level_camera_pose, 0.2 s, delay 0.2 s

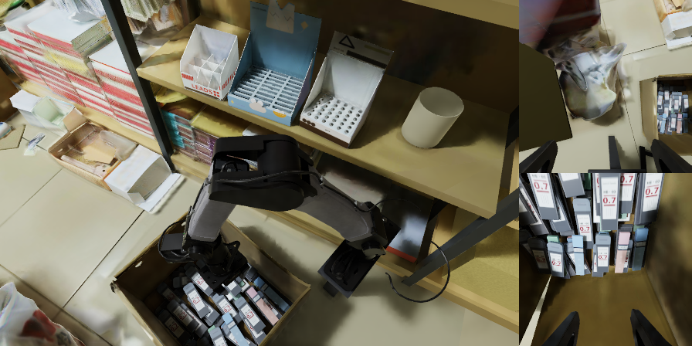R -67 811 212, 20 96 -19, 74 -2 68, 49. L -439 378 -46, -32 89 31, 69 0 72, 92. Camera 1023, 0 83 56, 100 0 0
R483703303520596481574498568049 L390595238468589531569500572092

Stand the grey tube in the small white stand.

R488726298519596479575500566049
